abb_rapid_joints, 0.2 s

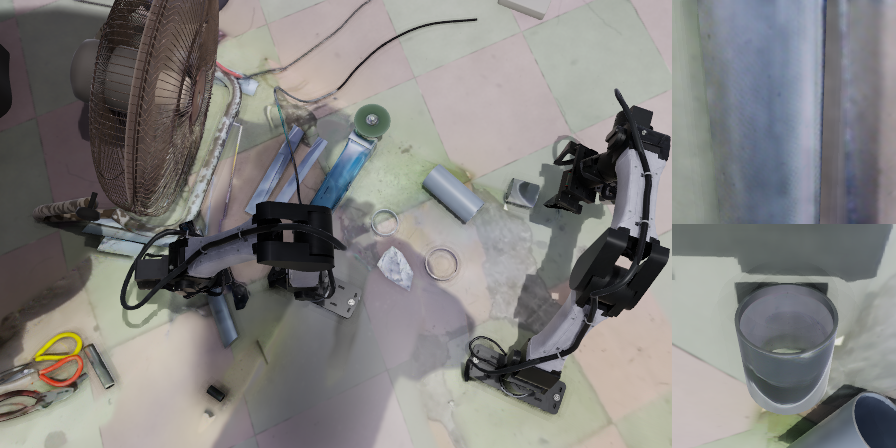R joints 3 119 104 -77 -21 86, 390 -143 123, -5 37 -93, -99 -12 0, 92. L joints 118 83 43 -49 9 72, -83 436 36, 12 9 -99, 72 -69 2, 59. Camera -189 85 1258, 26 12 -96, 42 -91 0
T_ROB_R: MoveAbsJ [3.3,119.1,104.3,-77.3,-21.3,86.2], vmax, fine, tool0;
T_ROB_R: g_MoveTo 91.8;
T_ROB_L: MoveAbsJ [118.1,83.3,42.9,-48.7,8.9,71.7], vmax, fine, tool0;
T_ROB_L: g_MoveTo 58.5;

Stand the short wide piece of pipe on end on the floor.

T_ROB_L: MoveAbsJ [118.5,82.9,43.4,-48.7,9.7,71.7], vmax, fine, tool0;
T_ROB_L: g_MoveTo 57.9;
